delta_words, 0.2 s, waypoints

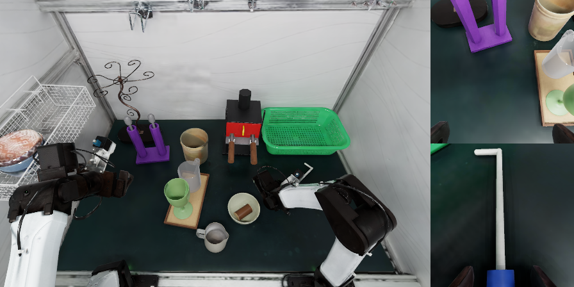R 291 776 406, 59 62 52, 66 0 -75, 53. L -302 533 331, 14 74 66, 98 1 -22, 94. Camera 792, -1 76 65, 100 1 0

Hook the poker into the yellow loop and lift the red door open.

R left 1 tipleft 1 close 40 L right 0 tipaway 0 close 1
